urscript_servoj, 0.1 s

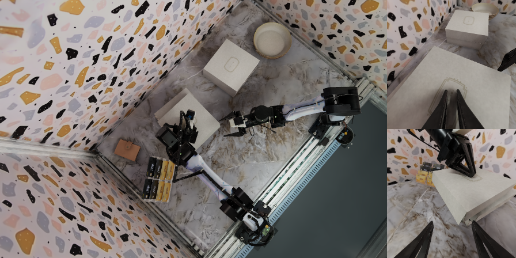R joints 41 112 51 44 -11 -4, 368 57 108, 59 76 -28, 79 -61 2, 69. L joints -5 127 110 -46 44 54, 501 136 147, 26 -73 -64, -94 -33 -1, 16. Camera 367 282 1164, 10 -13 -99, -79 -62 0
servoj([0.7191, 1.9510, 0.8844, 0.7622, -0.1896, -0.0649]) # right
rq_move(68) # right
servoj([-0.0944, 2.2122, 1.9199, -0.8000, 0.7638, 0.9353]) # left
rq_move(211) # left

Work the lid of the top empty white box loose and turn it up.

servoj([0.7220, 1.9509, 0.8792, 0.7517, -0.2481, -0.0630]) # right
rq_move(65) # right
servoj([-0.0973, 2.2335, 1.9234, -0.8110, 0.7413, 0.9333]) # left
rq_move(212) # left
